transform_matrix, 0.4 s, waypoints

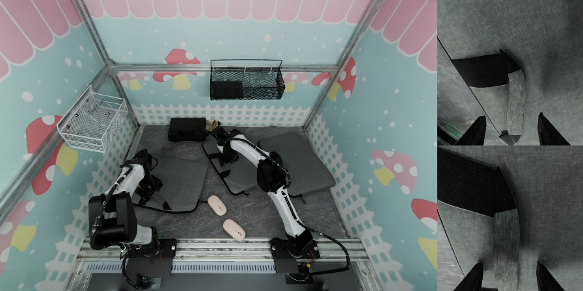R 413 -19 46, 7 4 -100, 38 -92 -1, 52. L 216 334 70, -2 0 -100, 85 -53 -2, 52. Camera -141 42 896, 63 -2 -78, 0 -100 2
right matrix: 0.922 0.381 0.068 0.413 0.379 -0.924 0.041 -0.019 0.078 -0.012 -0.997 0.046; gripper: 0.052
left matrix: 0.529 0.848 -0.023 0.216 0.848 -0.529 0.000 0.334 -0.012 -0.020 -1.000 0.070; gripper: 0.052

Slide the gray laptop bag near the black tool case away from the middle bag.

right matrix: 0.912 0.390 0.127 0.421 0.381 -0.921 0.086 -0.011 0.151 -0.030 -0.988 0.039; gripper: 0.053
left matrix: 0.535 0.845 -0.010 0.220 0.845 -0.535 0.002 0.334 -0.004 -0.009 -1.000 0.042; gripper: 0.053
